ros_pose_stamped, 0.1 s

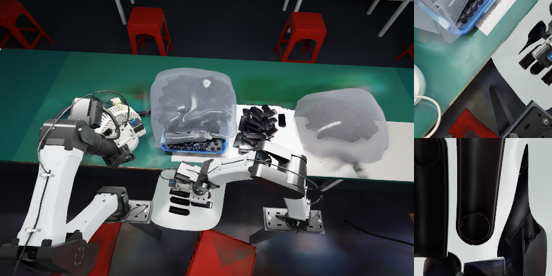R 89 48 -36, 1 18 -98, 100 -8 0, 27. L 137 260 212, 26 -31 -91, -75 -66 0, 41. Camera -154 9 842, 50 1 -87, 5 -100 2
right_pose: {position: {x: 0.0892, y: 0.0484, z: -0.0355}, orientation: {x: -0.730, y: -0.677, z: -0.067, w: 0.063}}
right_gripper: {position: 0.0274}
left_pose: {position: {x: 0.1369, y: 0.2599, z: 0.2117}, orientation: {x: 0.891, y: -0.405, z: 0.187, w: 0.086}}
left_gripper: {position: 0.0409}

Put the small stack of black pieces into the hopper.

right_pose: {position: {x: 0.0897, y: 0.0500, z: -0.0330}, orientation: {x: -0.731, y: -0.676, z: -0.072, w: 0.061}}
right_gripper: {position: 0.0218}
left_pose: {position: {x: 0.1370, y: 0.2599, z: 0.2116}, orientation: {x: 0.891, y: -0.405, z: 0.187, w: 0.087}}
left_gripper: {position: 0.0412}
